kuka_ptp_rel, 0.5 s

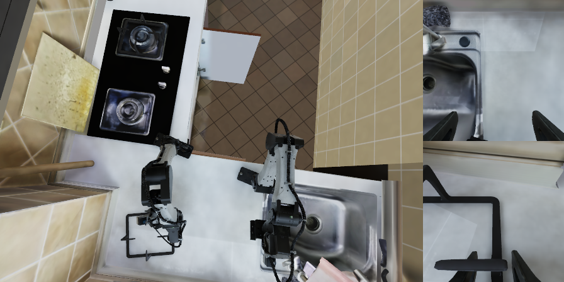R joints 27 119 62 -34 59 90, 359 -204 31, 39 -77 -51, -89 -46 1, 38. L joints 15 51 58 -67 0 0, 201 285 215, 47 14 -87, 27 -96 0, 83. Camera 53 3 1070, -14 -6 -99, -38 92 0

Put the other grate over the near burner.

R: PTP_REL {A1 0.03, A2 -0.04, A3 -0.27, A4 0.39, A5 0.02, A6 0.00}
R: GRIP(0.0)
L: GRIP(83.9)
